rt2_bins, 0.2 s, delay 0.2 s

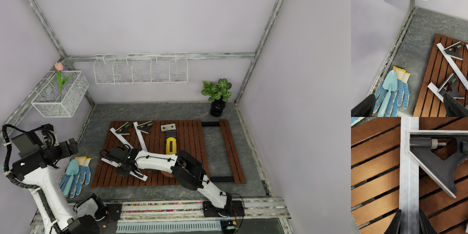R 198 212 61, 19 44 -88, 90 -43 -2, 25. L 217 426 270, 66 23 -72, 34 -94 0, 94. Camera -123 -64 883, 63 -2 -77, -3 -100 0

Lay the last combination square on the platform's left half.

0 121 123 117 120 137 133 218 128 128 128 128 128 128 0
